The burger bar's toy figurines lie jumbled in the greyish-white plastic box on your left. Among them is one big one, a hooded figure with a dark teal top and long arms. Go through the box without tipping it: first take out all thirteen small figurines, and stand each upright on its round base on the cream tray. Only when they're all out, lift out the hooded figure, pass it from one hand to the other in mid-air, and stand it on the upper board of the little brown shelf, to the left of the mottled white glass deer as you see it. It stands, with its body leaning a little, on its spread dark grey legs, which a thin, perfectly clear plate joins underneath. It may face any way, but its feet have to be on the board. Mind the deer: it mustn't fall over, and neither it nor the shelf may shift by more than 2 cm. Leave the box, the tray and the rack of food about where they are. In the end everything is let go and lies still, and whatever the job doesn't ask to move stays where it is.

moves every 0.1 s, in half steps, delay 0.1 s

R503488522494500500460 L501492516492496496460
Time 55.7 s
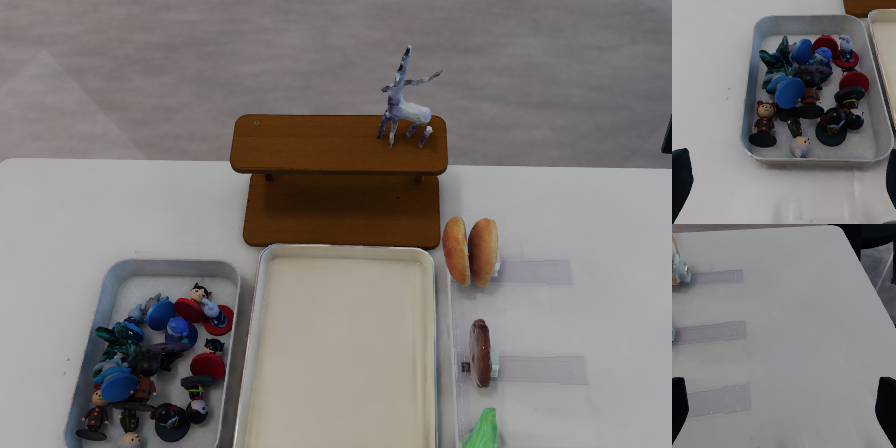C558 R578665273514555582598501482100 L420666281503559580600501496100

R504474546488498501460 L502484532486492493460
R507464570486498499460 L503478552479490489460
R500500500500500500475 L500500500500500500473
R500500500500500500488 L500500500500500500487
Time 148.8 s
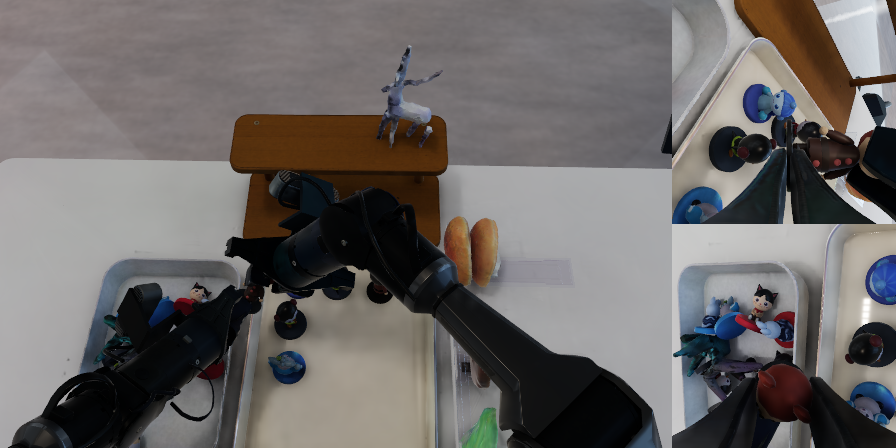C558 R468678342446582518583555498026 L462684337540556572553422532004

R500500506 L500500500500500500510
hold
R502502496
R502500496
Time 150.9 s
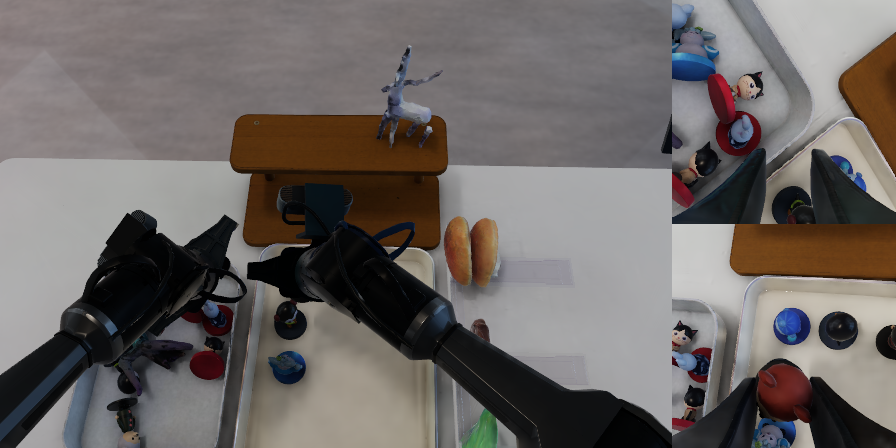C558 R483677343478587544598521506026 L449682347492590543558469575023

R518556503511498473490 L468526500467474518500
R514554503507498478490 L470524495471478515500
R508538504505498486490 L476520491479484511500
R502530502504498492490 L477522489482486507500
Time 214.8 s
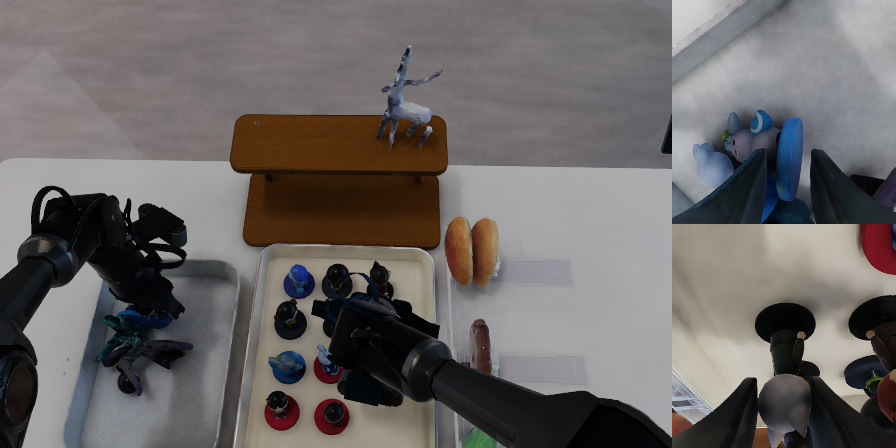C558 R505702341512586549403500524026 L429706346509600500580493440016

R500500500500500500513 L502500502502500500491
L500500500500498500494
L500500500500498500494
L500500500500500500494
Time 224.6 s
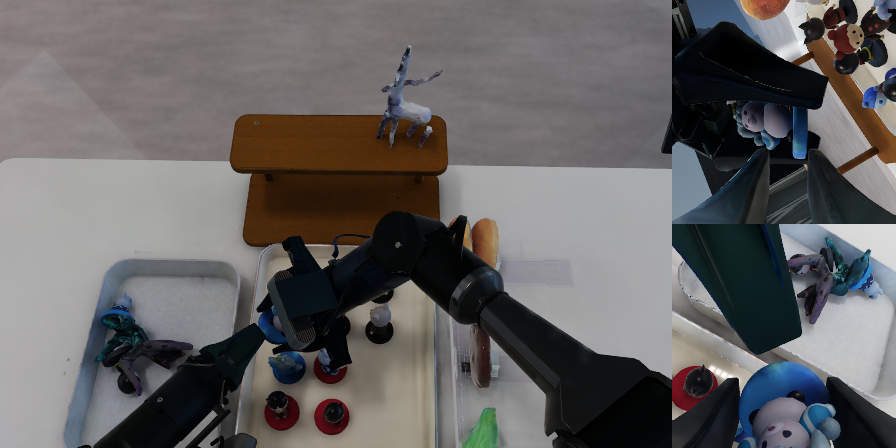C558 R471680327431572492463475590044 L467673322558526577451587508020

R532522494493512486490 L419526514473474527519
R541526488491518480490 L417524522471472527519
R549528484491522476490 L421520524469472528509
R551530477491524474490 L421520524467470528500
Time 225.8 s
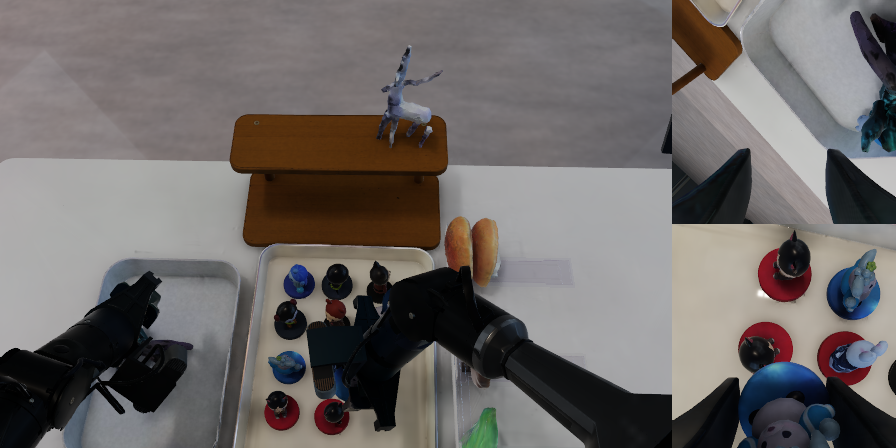C558 R494697314464593494488501599044 L433677333507574566435554447038

R525522489503512488490 L458524500473486513500
R527524489503512488490 L458522500473486511500
R518518493504510492490 L468518498478490509500
R512516497506506496490 L474524491482494507500
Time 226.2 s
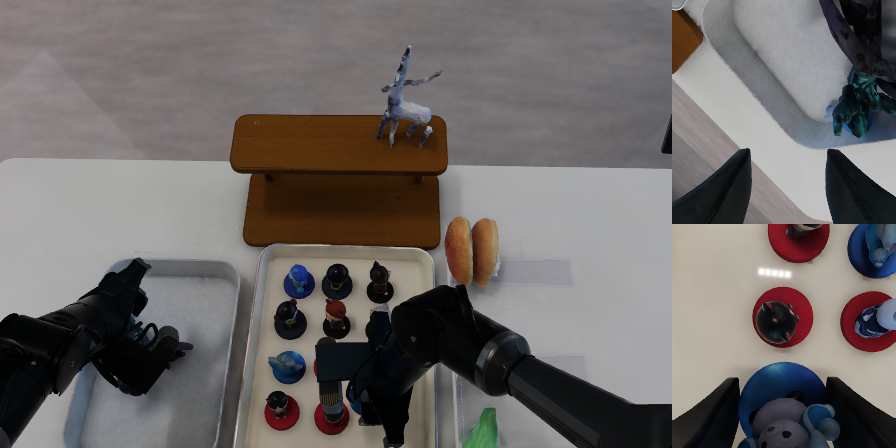C558 R499701311471596495494503600044 L428679335499582558437544436038

R508516500506504498490 L477528489484496507500
R506516500504504498490 L479530487484496507500
R506514500 L481528487484494507500
R504514500504504498490 L481526489484494505500
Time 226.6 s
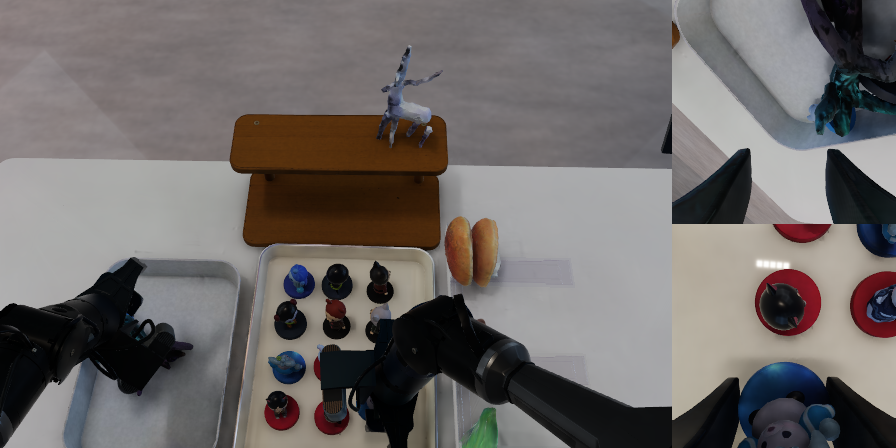C558 R501703310474596496496503600044 L425681335496585553437539433038

R502516500 L481526489486496505500
R500516502 L481526487488496505500
R500514502 L485522487488498505500
R500512502 L489520487490498504500
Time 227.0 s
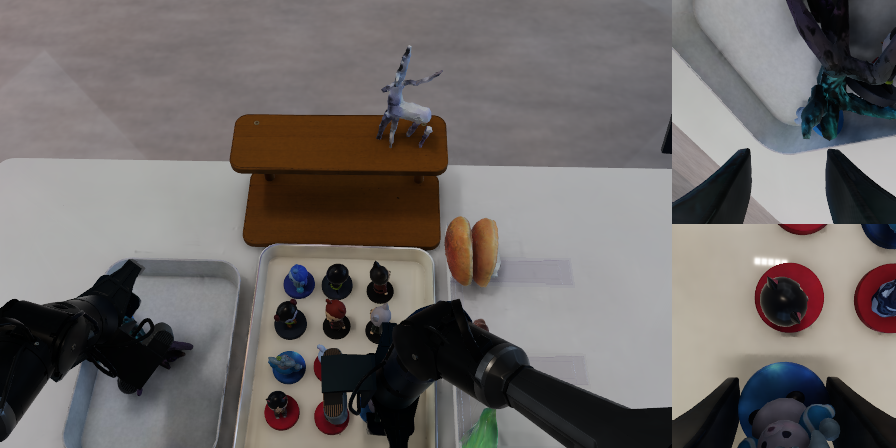C558 R501705310475597497498502600044 L424683334495586550439537430038

R500508502 L489518487490500504500
R498506502 L491516488492500504500
R498506502 L491516488492500504500
R498506502 L491516488492498504500
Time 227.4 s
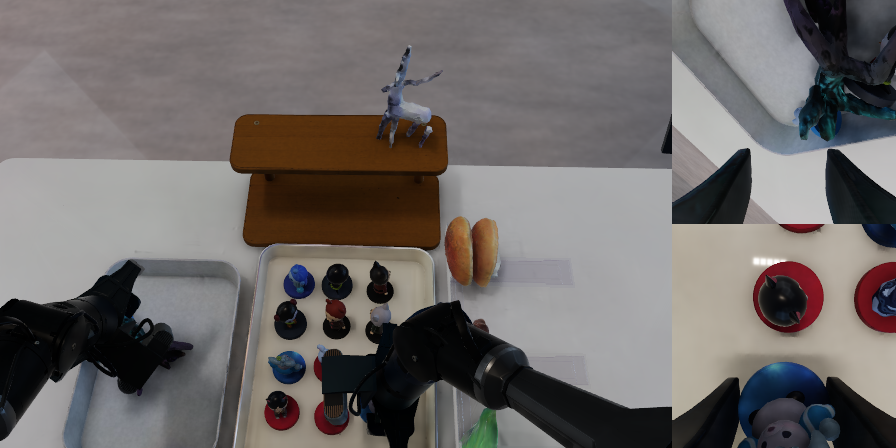C558 R501705310475597498498502600044 L424684334494587549439536430038

R500504502 L491514488492498502500
L494510490494500502500
L496506494
L498504498
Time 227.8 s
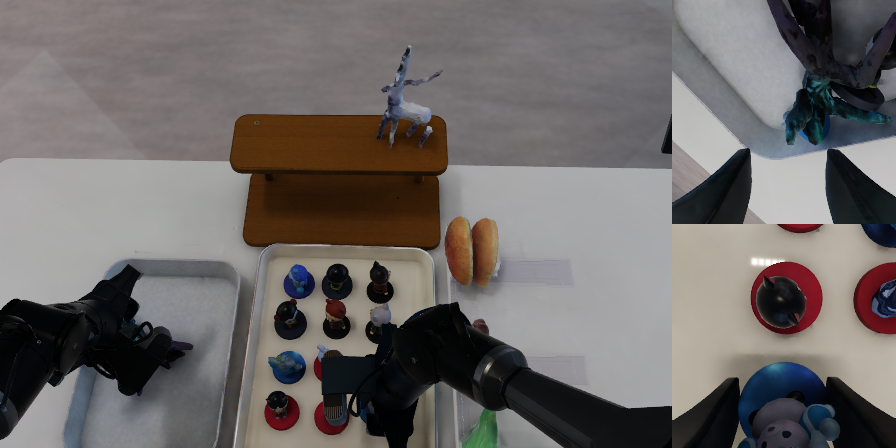C558 R501706310474597499498501600044 L423685333493588547439533428038

hold
hold
hold
hold
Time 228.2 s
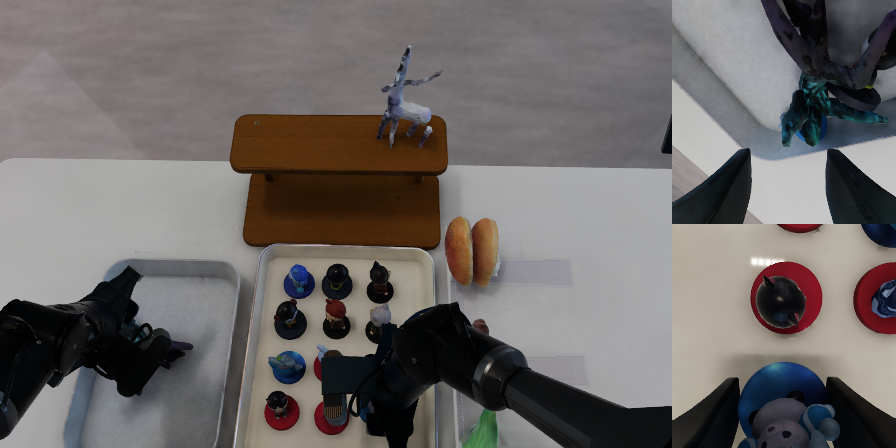C558 R501706310475597499498501600044 L423686333493588546438532428038

R500516500 L498518508500498502500
R502530500504500500490 L497538516
R500538500 L493554524500498504500
R500536500 L494562532
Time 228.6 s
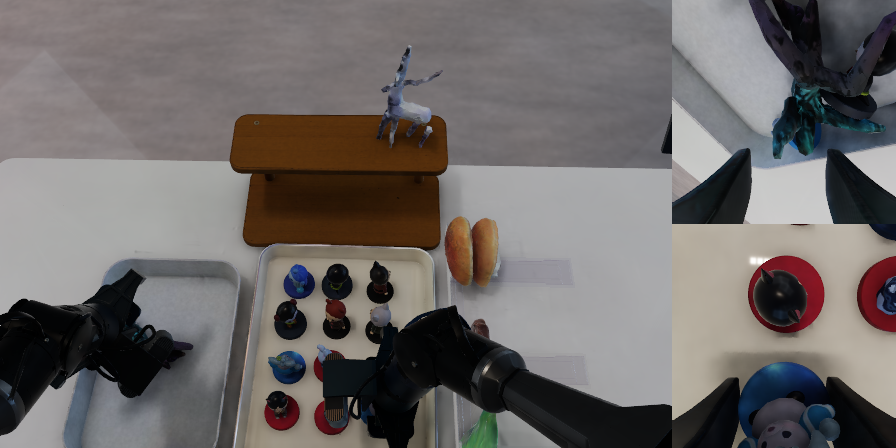C558 R501709310475597499499500600044 L422690333491589544438530427038

R498524502 L496552534
R498514502 L498542532
R496506500 L499524524
L501514518
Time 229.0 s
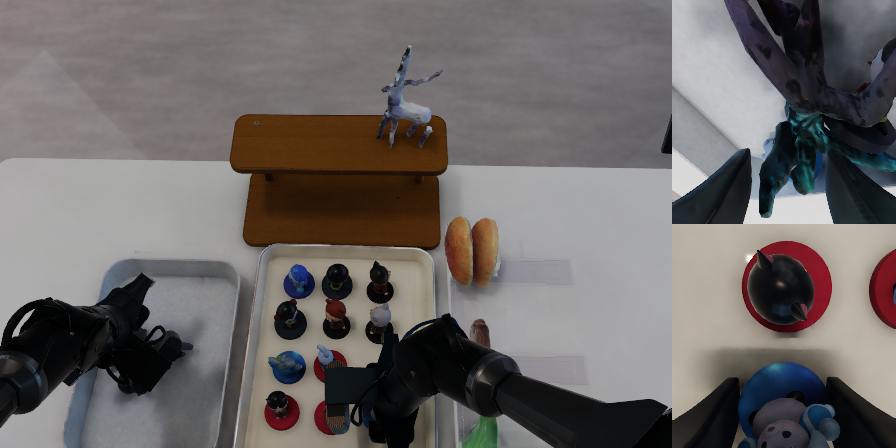C558 R502713311475597501498499600044 L421700337490590543438528427038

L501506512
L502500510
L502498508
L502496506
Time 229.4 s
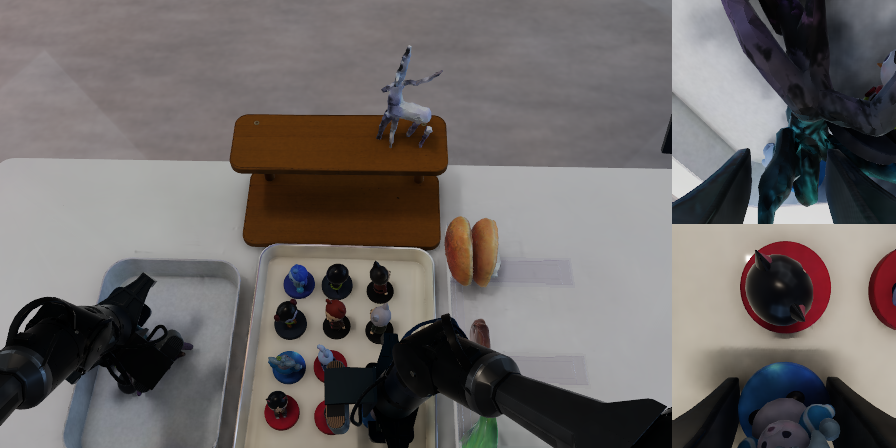C558 R502713311475597501498499600044 L420701338490589544438529427038

L502496506
L502496508
R500500500500500500516 L502498506502500500462
R500500500500500500516 L502498504502500500462
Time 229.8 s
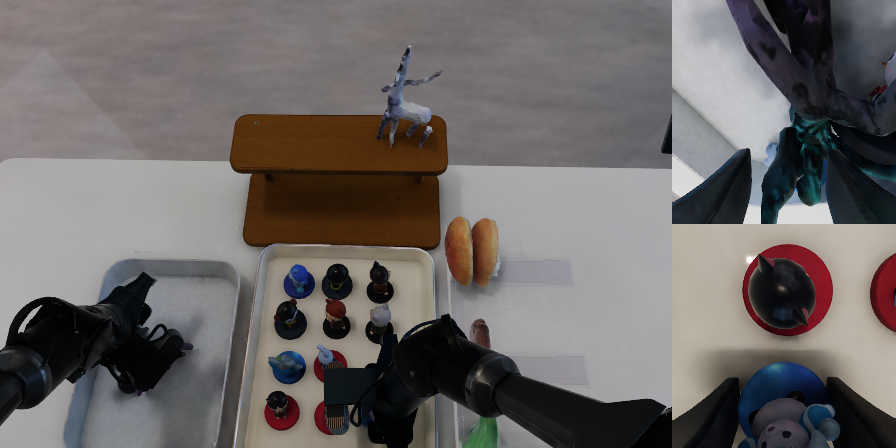C558 R501713310475597501498499600044 L420701339490589545438529427030

R500500500500500500513 L502498502500500500478
L502498502500500500484
L502498502500500500484
L500498502500500500484
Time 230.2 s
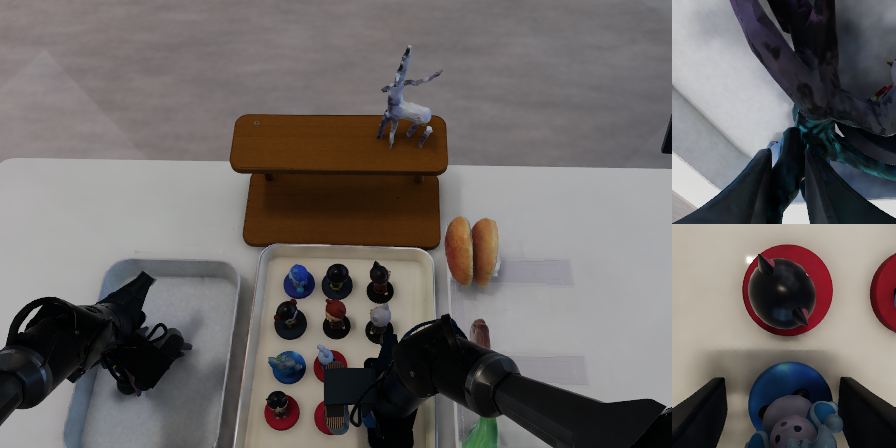C558 R501713310475597501498499600058 L420701339490589545438530427017

hold
R504488500 L500492502
R506476500 L500486502
R510450500 L502480500500494500490
R516426499 L504476500500488500490
R526410505504510504500 L510478500500476498490
R534406508506518506500 L512480501502470498490
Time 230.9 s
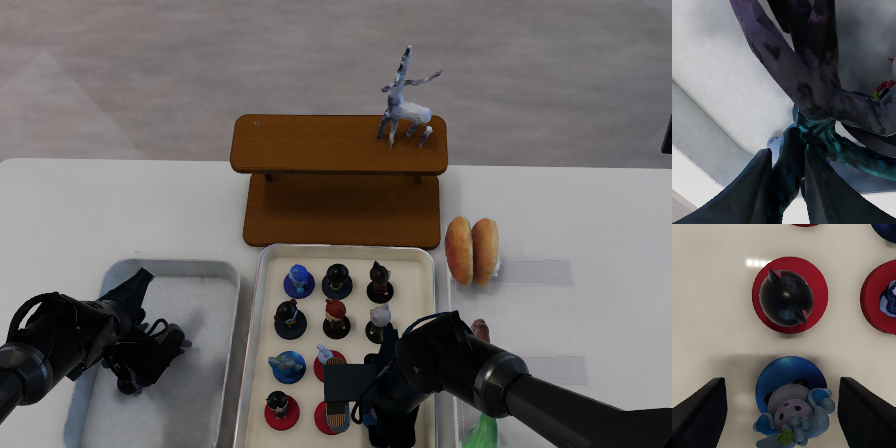C558 R501706310473596501497498600058 L421700339488589543441529424017

R533426510506520506500 L510484502502472500490
R541432510508526506500 L510490502502468500490
R549432510508534508500 L510494500500466500490
R544444508506530506500 L508496500500470500490
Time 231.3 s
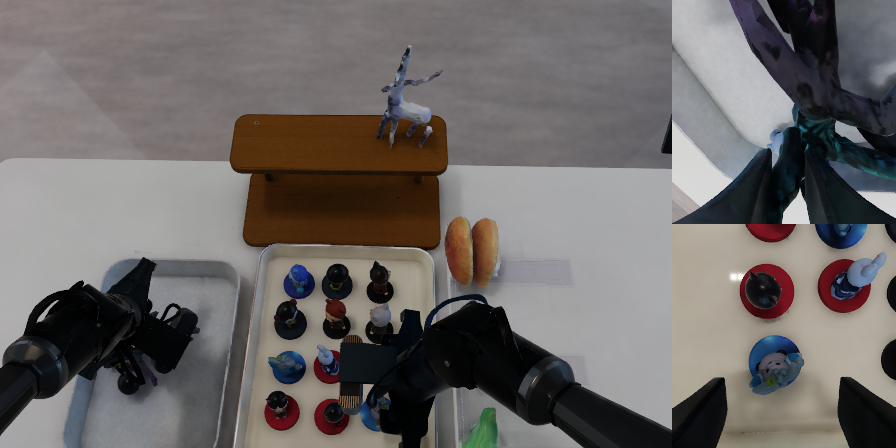C558 R505694312469595509509493599058 L423698340482589542455530416017

R547442512508534510500 L510496500498468502490
R553438511511538511500 L512494499498462502490
R543452510508530508500 L508494500500470502490
R543450516509532512500 L508494500500468500490
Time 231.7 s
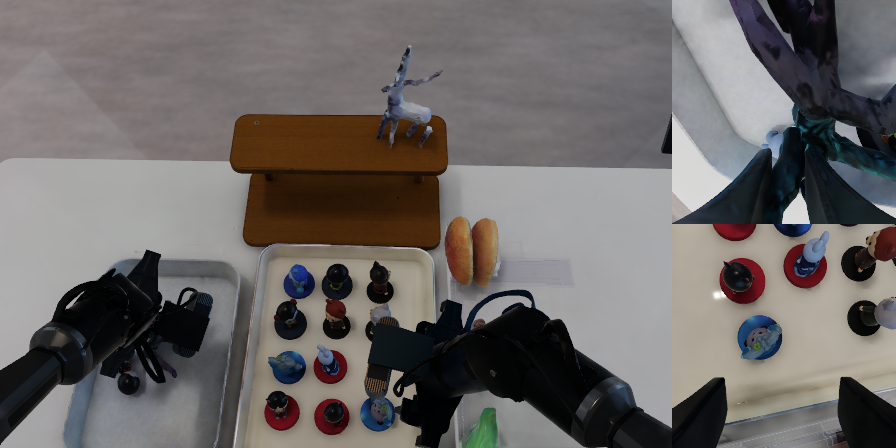C558 R512684312467592519527490596058 L425697340475589538471530409017

R547448520511538513500 L510494500500464500490
R557444521511546515500 L514494499500456500490
R559442523511550517500 L514494499500454500490
R561450523509550518500 L514494497498452500490
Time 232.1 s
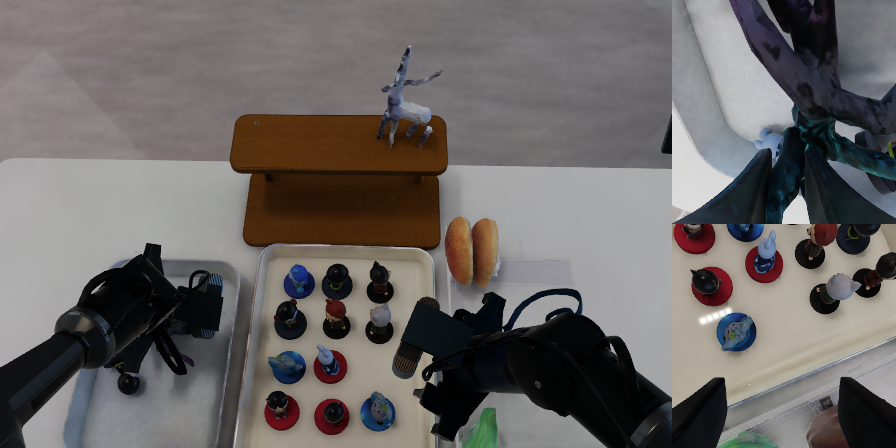C558 R519677314465589530546489588058 L427697341468589532490530405017

R561456523509550518500 L514494495498452500490
R563466523507550518500 L514500493498460500490
R563470523505550516500 L514506491498466500490
R561480521503550516500 L508512492498480500490
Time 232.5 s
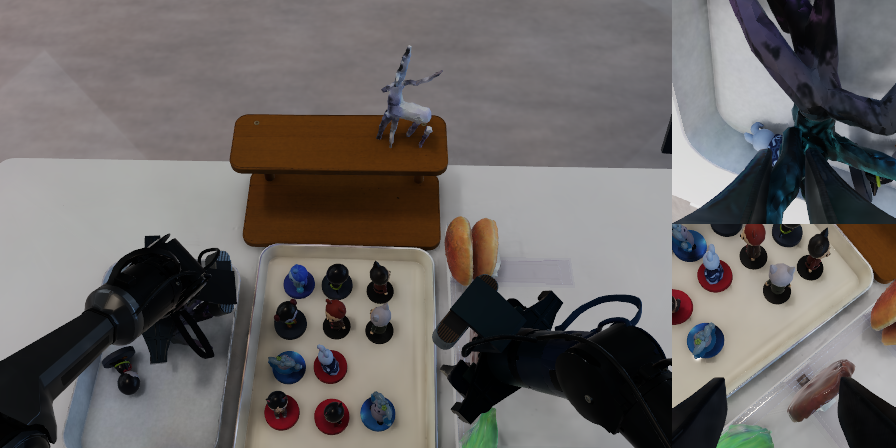C558 R528671317467585541569492572058 L429697342461589524512530405017

R557486519503546514500 L506514494498488500490
R547490516502536510500 L504510494
R539492514502530508500 L504506494
R535494514502526506500 L504502496
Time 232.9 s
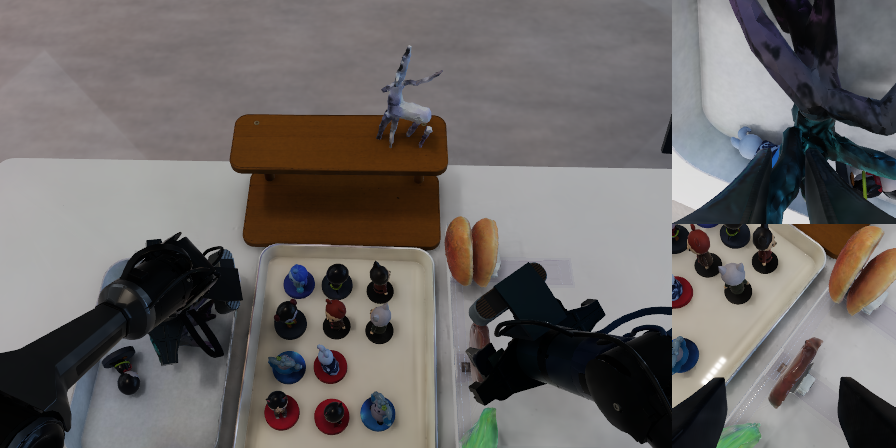C558 R535670319472583548584497555058 L429700341459589520518530406017

R531496512502522506500 L504502496
R529496513502520504500 L504502496
R527496511502518504500 L504502496
R522492509502514504500 L504500496
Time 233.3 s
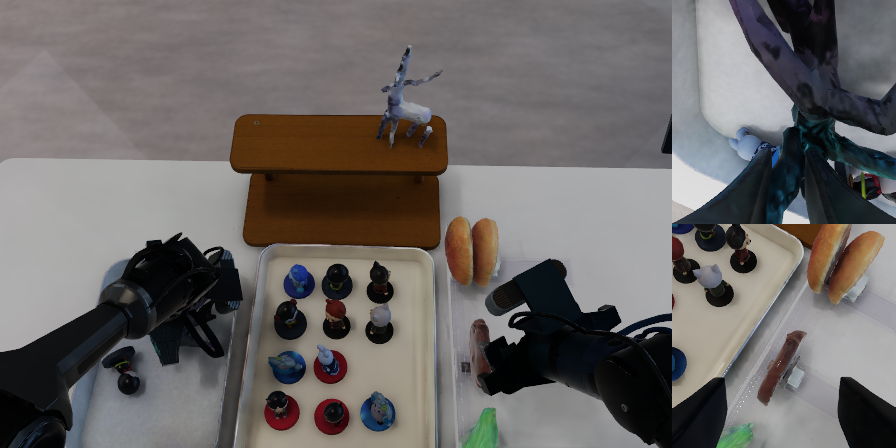C558 R539671320475583549589500545058 L429700341459589520519529406017

R522494509502514504500 L504500496
R522496509502514504500 L504500496
R518496507502514504500 L502500496
R514492507502510502500 L502500498500500500522
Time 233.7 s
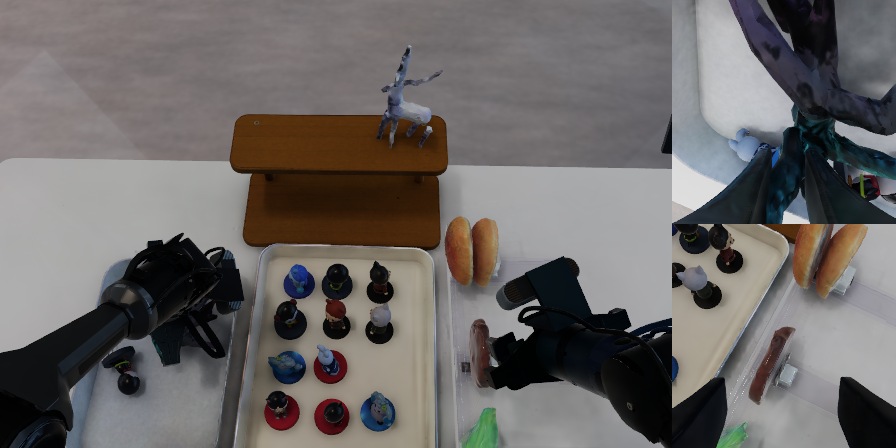C558 R541671320476583550592502540058 L430700341459589520519530406017

R510490507504506500500 L500500498500500500522
R510490507 L500500498500500500517
R508490506
R508490506
